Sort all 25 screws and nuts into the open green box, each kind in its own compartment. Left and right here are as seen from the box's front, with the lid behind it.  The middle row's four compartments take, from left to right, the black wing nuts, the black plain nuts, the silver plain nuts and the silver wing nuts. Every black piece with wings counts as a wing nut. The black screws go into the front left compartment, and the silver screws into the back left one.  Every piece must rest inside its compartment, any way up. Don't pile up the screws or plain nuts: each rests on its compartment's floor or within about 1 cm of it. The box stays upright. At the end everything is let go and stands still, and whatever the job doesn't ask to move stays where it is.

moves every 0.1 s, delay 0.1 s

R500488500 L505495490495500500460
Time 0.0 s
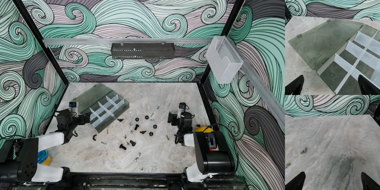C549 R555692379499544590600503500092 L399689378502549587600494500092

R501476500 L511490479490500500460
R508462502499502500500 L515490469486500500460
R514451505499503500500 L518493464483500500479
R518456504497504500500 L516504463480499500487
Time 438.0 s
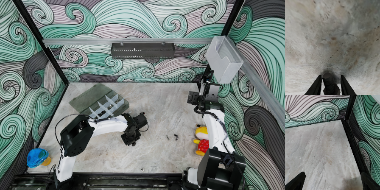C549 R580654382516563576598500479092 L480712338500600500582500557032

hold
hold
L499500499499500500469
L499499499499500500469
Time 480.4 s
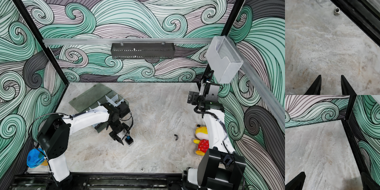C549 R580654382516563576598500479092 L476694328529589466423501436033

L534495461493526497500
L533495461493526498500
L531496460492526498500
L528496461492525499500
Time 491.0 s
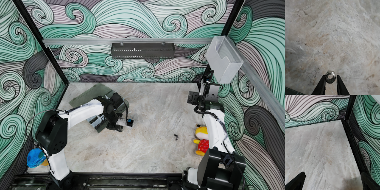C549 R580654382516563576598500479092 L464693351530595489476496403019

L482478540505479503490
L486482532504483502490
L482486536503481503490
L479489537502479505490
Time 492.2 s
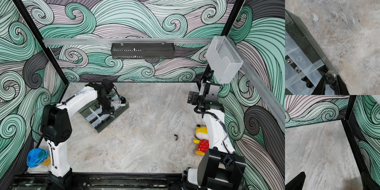C549 R580654382516563576598500479092 L449688377520598504531498405019

L477492536501478505490
L483491531502482504490
L480492531501481504490
L479492528500482504490
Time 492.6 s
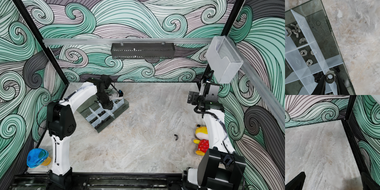C549 R580654382516563576598500479092 L444688387516599507547498412019

L480492529501482504490
L482499524501485503490
L485504515499489503490
L489505513499492503490
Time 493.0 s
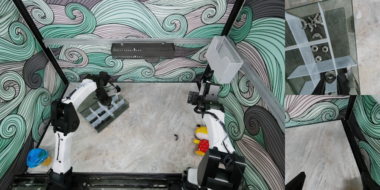C549 R580654382516563576598500479092 L440689393512599507560498420019

L491504513501493503490
L491502513502494502490
L491500513502495502490
L492500514502495502490
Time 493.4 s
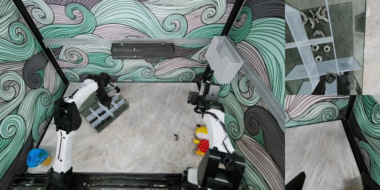C549 R580654382516563576598500479092 L438692394509599504564497423019

L492501514502495502490
L492500512502496502490
L493497511503497501490
L494494510504497501490
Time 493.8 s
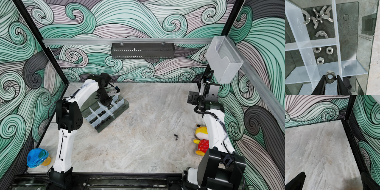C549 R580654382516563576598500479092 L438695396508600503566497425019

L494493510504498501490
L495493509504498501490
L495493508504498501490
L495493508504498501490
L495493508503498501490
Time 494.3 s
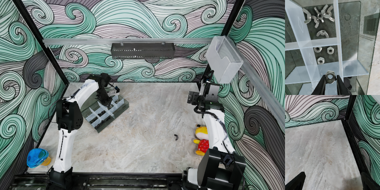C549 R580654382516563576598500479092 L437695396508600503567497426019

L495493508503499501490
L495493508503499501490
L495492509504499500490
L495493509504499500490
L495493509504499500490
L495493508503499501490
L495493508503499501490
L496493508503499501490
L496493509504499500490
L496493509504499500490
L496493509504499500490
L496493508503499501490
L496493507503499501490
L496493508503499501490
L496493509504499500490
L496493509504499500490
L496493509504499500490
L496493508503499501490
L496493507503499501490
L496493508503499501490
L496493509504499500490
L496493509504499500490
L496493509504499500490
L495502507503499501490
L495508508503499501490
L495513508503499501490
L496511510505499500490
L496508512505499500490
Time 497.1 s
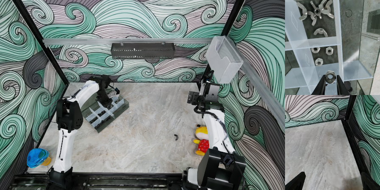C549 R580654382516563576598500479092 L437699395507600501567496426019

L496505513506499500490
L496500514506499500490
L496503512505499500490
L495503512505499500490
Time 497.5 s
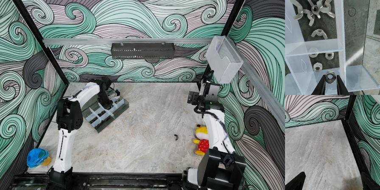C549 R580654382516563576598500479092 L437703395508600502567496426019

L495503511505499500490
L495501510504499501490
L494498509504499501490
L494496508503499501490
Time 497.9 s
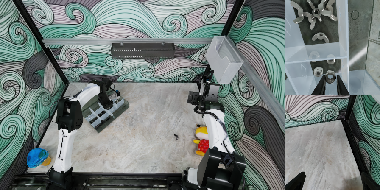C549 R580654382516563576598500479092 L437705396508600503567497426019

L494496507503499501490
L494495507503499501490
L494495507503499501490
L494495507503499501490
L494495507503499501490
L494495507503499501490
L494495507503499501490
L494495507503499501490
L494495506
L496495505
L498496504
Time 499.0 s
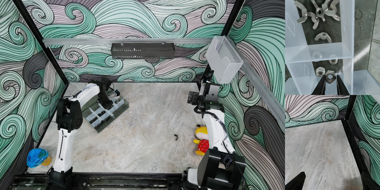C549 R580654382516563576598500479092 L436705397508600504568498427019

L499496503
L499495502
L500496502
L499496502
L499496502
L500496502
L500496502
L500496502
L500496502
L499495502
L500496502
L500496502501500500514
L500496502501500500508
